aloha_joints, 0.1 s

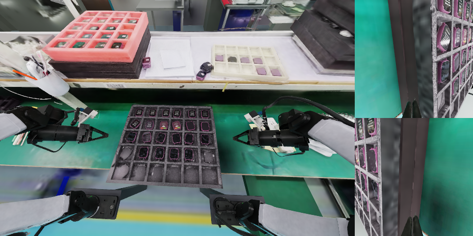R joints -26 96 60 -65 -44 -29, 271 -300 113, 20 69 -70, 6 -72 -69, 0. L joints 24 93 58 -66 48 28, 266 285 121, 20 -72 -67, -7 -69 72, 0. Camera 119 -53 567, 48 3 -88, 3 -100 -1
[0.427, 1.621, 1.015, -1.148, 0.836, 0.492, 0.00, -0.452, 1.668, 1.048, -1.138, -0.776, -0.501, 0.00]

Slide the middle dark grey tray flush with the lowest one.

[0.518, 1.534, 0.994, -1.255, 0.708, 0.633, 0.00, -0.503, 1.549, 1.006, -1.256, -0.709, -0.613, 0.00]
